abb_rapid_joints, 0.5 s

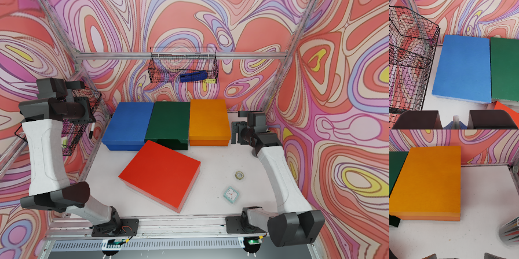R joints 3 71 72 -44 0 3, 325 -284 243, 74 4 -67, 3 -100 -3, 69. L joints 12 93 126 -78 5 3, 340 367 371, 72 7 -69, 11 -99 2, 7. Camera -123 -52 866, 64 -2 -77, -2 -100 0
T_ROB_R: MoveAbsJ [3.5,70.5,72.4,-43.9,0.2,2.5], vmax, fine, tool0;
T_ROB_R: g_MoveTo 68.9;
T_ROB_L: MoveAbsJ [12.3,92.5,126.2,-77.9,4.9,3.2], vmax, fine, tool0;
T_ROB_L: g_MoveTo 6.9;

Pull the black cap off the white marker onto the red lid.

T_ROB_R: MoveAbsJ [28.8,60.0,65.4,-46.2,4.0,35.7], vmax, fine, tool0;
T_ROB_R: g_MoveTo 53.6;
T_ROB_L: MoveAbsJ [-9.2,76.6,94.3,-61.1,4.4,-23.6], vmax, fine, tool0;
T_ROB_L: g_MoveTo 0.0;
